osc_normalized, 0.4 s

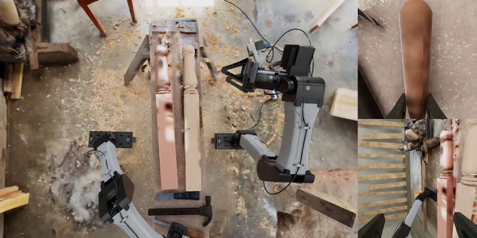R 213 -168 295, 24 88 -40, 1 -41 -91, 91. L -382 -35 22, -8 -26 -96, -96 29 0, 28. Camera 4 1 860, 11 -3 -99, 2 -100 3

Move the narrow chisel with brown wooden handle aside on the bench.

[0.000, 0.000, 0.000, 0.000, 0.004, 0.000, -0.97, 0.001, -0.001, 0.002, 0.004, -0.004, 0.005, -0.15]
